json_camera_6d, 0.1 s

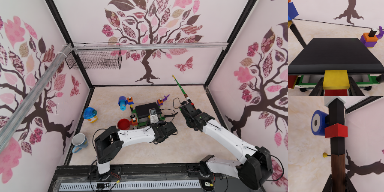R 348 120 799, 52 -11 85, 64 -60 -48, 20. L 50 152 822, -20 -40 89, 97 -19 14, 36. Camera 888, -1 -64 -77
{"right": {"position": [0.348, 0.120, 0.799], "rotation": [-0.556, -0.794, 0.244, 0.645, -0.598, -0.476], "gripper": 0.020}, "left": {"position": [0.050, 0.152, 0.822], "rotation": [-0.110, -0.898, -0.427, 0.973, -0.185, 0.140], "gripper": 0.036}}

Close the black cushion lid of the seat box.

{"right": {"position": [0.348, 0.120, 0.799], "rotation": [-0.557, -0.794, 0.244, 0.644, -0.599, -0.476], "gripper": 0.000}, "left": {"position": [0.055, 0.173, 0.837], "rotation": [-0.124, -0.891, -0.436, 0.968, -0.205, 0.143], "gripper": 0.033}}
